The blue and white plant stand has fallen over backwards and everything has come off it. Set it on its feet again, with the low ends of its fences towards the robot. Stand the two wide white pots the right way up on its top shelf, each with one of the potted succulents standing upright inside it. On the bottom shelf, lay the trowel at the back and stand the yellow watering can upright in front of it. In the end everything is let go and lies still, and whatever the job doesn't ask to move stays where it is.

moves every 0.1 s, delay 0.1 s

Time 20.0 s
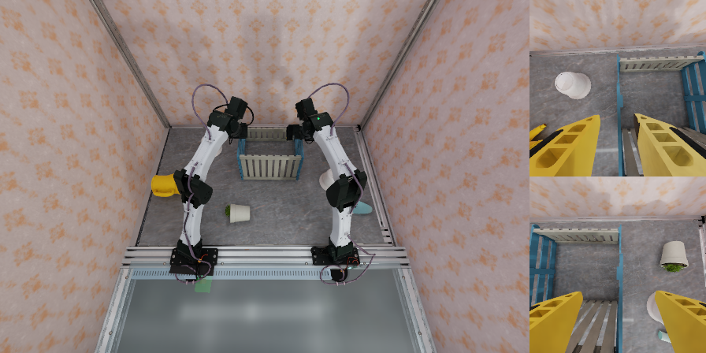C560 R538690412499585552600500502093 L466687415500583556600501498041

L502507495496500500500
L502506496497500500500
L501505497
L500502498
L500502499
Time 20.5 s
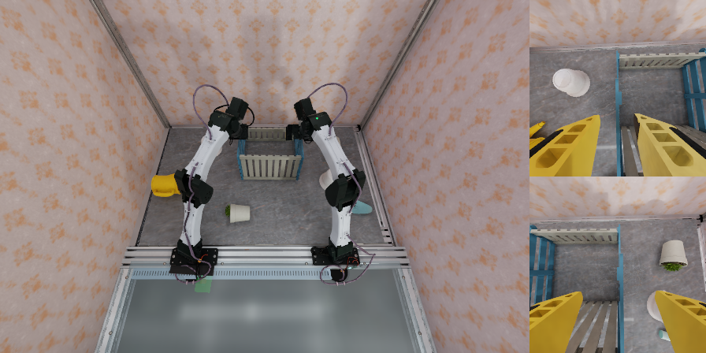C560 R537690412501586552600499500093 L466688414500584554600501499041

L499502499
hold
hold
hold
hold
L500498500
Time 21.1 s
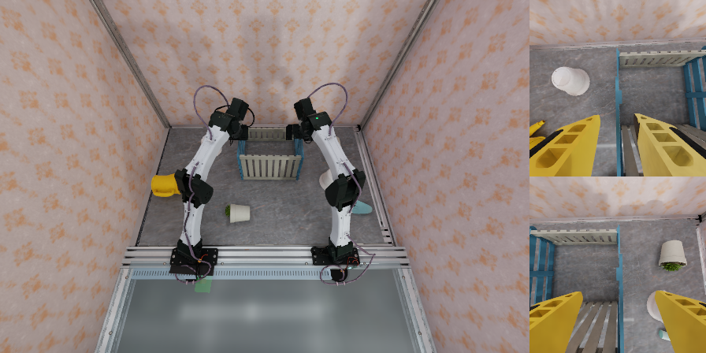C560 R537690412501585552600499499093 L466689413500585553600501499041

L500496501
L500495501
L500495501
L500495501
R500502501501500501460 L501497502
R500504503501500501460 L502498504
